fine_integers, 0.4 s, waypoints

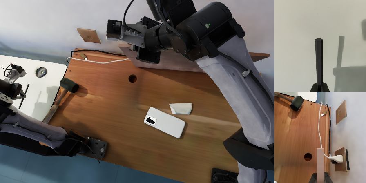R 312 124 310, 18 69 -70, 95 6 30, 9. L 145 647 54, -1 -3 -100, 7 -100 3, 6. Camera 54 7 712, 30 17 -94, 22 -97 -11
31249,12354,31040,-16780,-20137,-9991,889,14546,64703,5353,31105,1042,-211,644

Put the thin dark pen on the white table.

31247,12351,31042,-16785,-20133,-9988,556,13975,67642,1371,31050,149,-95,0
